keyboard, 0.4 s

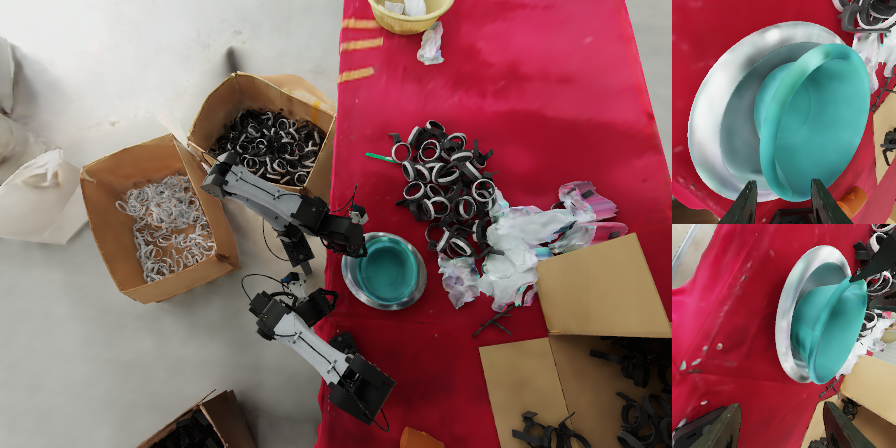R -21 960 80, 56 73 40, 60 -69 41, 58. L 69 974 222, 55 82 -18, 75 -58 -33, 40. Camera 1103, 0 95 30, 100 0 0

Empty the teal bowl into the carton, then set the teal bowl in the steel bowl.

L> a28 r74 w9 j1
